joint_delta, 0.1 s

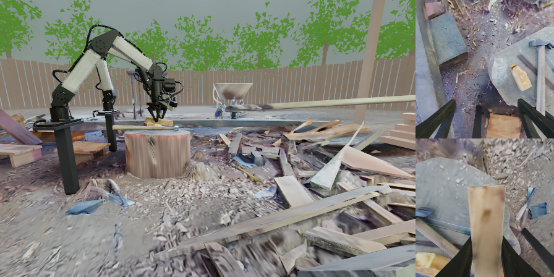R joints 24 127 93 -56 5 51, 389 -120 278, 4 -9 -100, -47 -88 6, 39. L joints -1 81 58 -48 0 -7, 307 266 396, 34 -1 -94, 11 -99 5, 93. Camera 523 -1158 404, 12 97 -22, 99 -12 0

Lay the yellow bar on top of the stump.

R537512494533525514461 L500500500500500500501
